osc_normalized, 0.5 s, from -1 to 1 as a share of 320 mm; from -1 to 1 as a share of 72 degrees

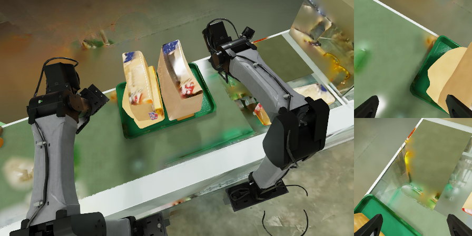R 421 -293 210, 44 -53 -72, -84 -53 -12, 91. L 396 234 243, 51 14 -85, 48 -87 14, 92. Camera 3 2 770, 44 -5 -90, -30 -95 -9

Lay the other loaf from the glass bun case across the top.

[-0.345, -0.244, -0.120, -0.246, -0.152, -0.388, -1.00, 0.000, 0.000, 0.000, 0.000, 0.000, 0.000, -1.00]
